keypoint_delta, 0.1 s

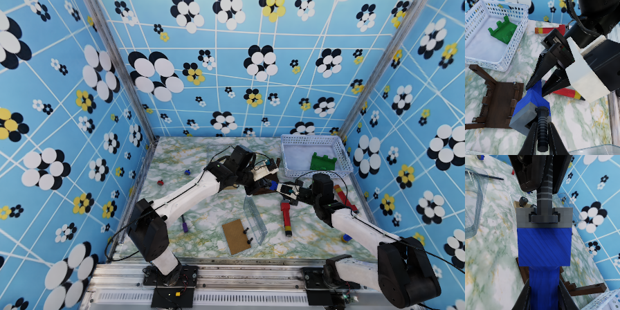R 190 729 426, -77 36 53, 29 -54 79, 26. L 124 659 401, 75 64 16, 21 0 -98, 9. Camera 896, 0 77 64, 100 0 0

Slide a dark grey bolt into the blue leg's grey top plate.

R500500500508487521493515480 L499505505498500508502500491
